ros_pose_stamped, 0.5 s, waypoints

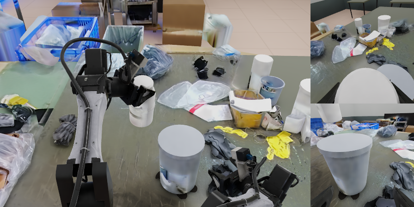R 257 -170 174, 77 62 -15, 62 -78 -1, 91. L 364 91 395, 66 -66 -37, -73 -68 -10, 72. Camera -343 -8 856, 80 7 -59, 9 -100 0
right_pose: {position: {x: 0.2568, y: -0.1695, z: 0.1742}, orientation: {x: -0.717, y: -0.247, z: -0.614, w: 0.219}}
right_gripper: {position: 0.0908}
left_pose: {position: {x: 0.3643, y: 0.0911, z: 0.3952}, orientation: {x: 0.746, y: -0.358, z: 0.531, w: 0.185}}
left_gripper: {position: 0.0718}

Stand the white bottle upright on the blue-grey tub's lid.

right_pose: {position: {x: 0.2568, y: -0.1694, z: 0.1739}, orientation: {x: -0.717, y: -0.247, z: -0.614, w: 0.218}}
right_gripper: {position: 0.0897}
left_pose: {position: {x: 0.3534, y: 0.0020, z: 0.4106}, orientation: {x: 0.738, y: -0.395, z: 0.491, w: 0.241}}
left_gripper: {position: 0.0565}
